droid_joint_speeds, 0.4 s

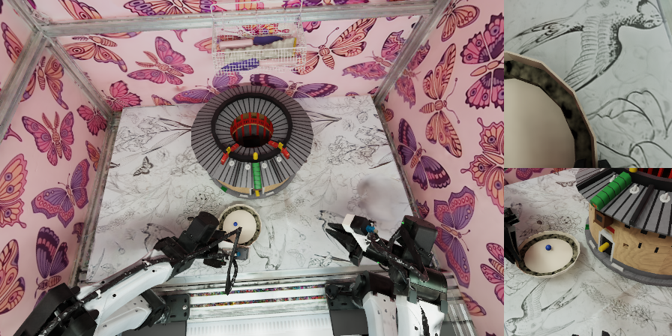R joints -20 27 31 -58 -64 -51, 158 -199 211, 55 75 -36, 81 -59 1, 12. L joints -44 74 26 -10 21 57, 154 66 50, 9 -61 -79, -95 18 -25, 6. Camera 25 7 869, 44 -2 -90, -6 -100 -1

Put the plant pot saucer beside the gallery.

[0.00, 0.00, 0.00, 0.00, 0.00, 0.00, 0.88, -0.06, 0.27, 0.10, 0.16, -0.03, -0.05, 1.00]
